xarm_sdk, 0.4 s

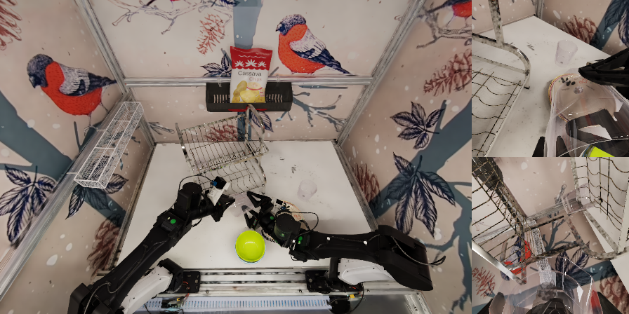R 230 20 225, 77 63 -7, -28 23 -93, 71. L 234 82 229, 46 -79 -40, -81 -56 18, 8. Camera -111 62 898, 64 0 -77, -1 -100 -1
right.set_servo_cartesian([230.0, 20.1, 224.9, -94.2, 20.8, -52.1])
right.set_gripper_position(669)
left.set_servo_cartesian([234.2, 82.0, 229.4, 156.0, -63.9, -33.4])
left.set_gripper_position(76)

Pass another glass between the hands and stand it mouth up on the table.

right.set_servo_cartesian([228.7, 18.4, 198.5, -99.7, 19.3, -53.7])
right.set_gripper_position(846)
left.set_servo_cartesian([237.8, 77.8, 259.0, 163.3, -71.6, -41.8])
left.set_gripper_position(0)
